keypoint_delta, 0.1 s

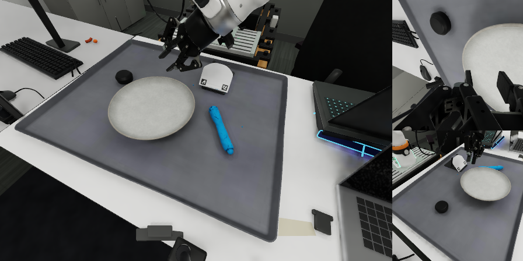R -80 265 418, -71 70 11, 50 60 -63, 38. Camera 421, 1 83 56, 100 -2 0

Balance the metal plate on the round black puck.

R542520463491484493491491519
